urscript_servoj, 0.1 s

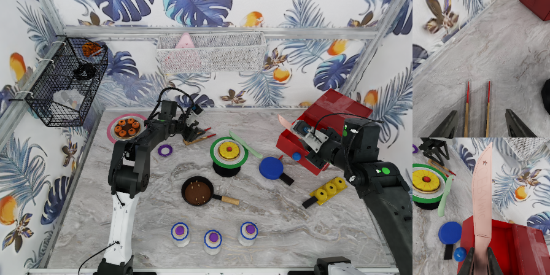R joints 5 62 68 -38 -14 -49, 331 -239 306, 81 30 -51, 58 -60 56, 15. L joints -11 139 109 -14 40 32, 573 76 76, 41 -74 -54, -88 -48 -1, 57. Camera -116 58 874, 62 -1 -78, -1 -100 1
servoj([0.0866, 1.0848, 1.1955, -0.6634, -0.2375, -0.8507]) # right
rq_move(214) # right
servoj([-0.1980, 2.4224, 1.9039, -0.2496, 0.6960, 0.5592]) # left
rq_move(98) # left

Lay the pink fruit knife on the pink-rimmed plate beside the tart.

servoj([0.0978, 1.0536, 1.1170, -0.5038, -0.2940, -0.9371]) # right
rq_move(255) # right
servoj([-0.1922, 2.3170, 1.8148, -0.3019, 0.7591, 0.4577]) # left
rq_move(96) # left
